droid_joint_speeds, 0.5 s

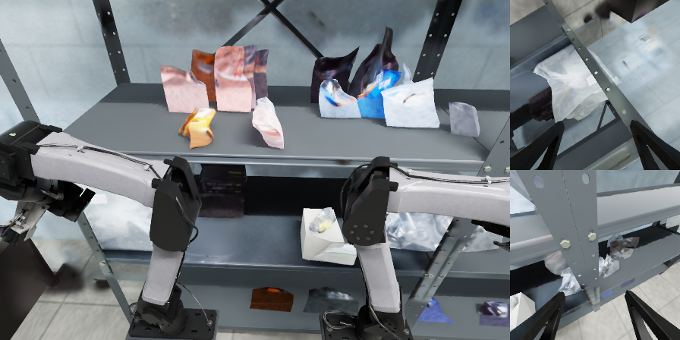R joints -108 68 76 -83 -69 -72, 96 -460 325, 87 -37 -34, -41 -91 -5, 83. L joints 88 70 88 -86 43 -77, 119 449 313, 68 25 -69, 19 85 49, 92. Camera -356 14 727, 81 4 -58, 5 -100 0

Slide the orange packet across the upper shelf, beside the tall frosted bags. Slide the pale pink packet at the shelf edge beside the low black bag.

[0.91, -0.21, 0.75, -0.07, 0.42, 1.05, 0.11, -1.23, -0.27, 0.51, -0.03, -0.95, 0.12, 0.00]
